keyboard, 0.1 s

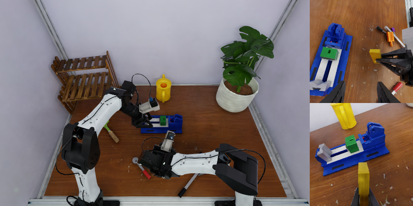R 39 792 381, 11 47 88, 95 22 -24, 12. L -32 706 450, 68 73 -7, 10 -19 -98, 50. Camera 882, -1 78 63, 100 1 0

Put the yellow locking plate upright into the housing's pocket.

R> d2 r1 w1 i1 q1 x12 L> d9 r3 k1 e1 j1 x5
